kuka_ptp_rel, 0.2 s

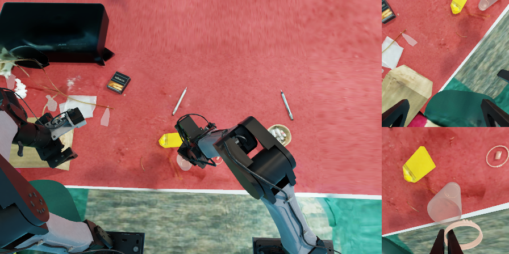R joints 41 136 68 -9 -4 71, 295 32 160, 11 20 -97, -48 -85 -23, 6. L joints 34 100 64 -53 17 87, 271 384 348, 16 -22 -96, -80 -60 1, 91. Camera 50 21 1105, 35 1 -94, 4 -100 0

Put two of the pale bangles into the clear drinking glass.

R: PTP_REL {A1 0.33, A2 2.03, A3 0.96, A4 1.40, A5 -0.25, A6 0.37}
R: GRIP(0.0)
L: GRIP(92.0)
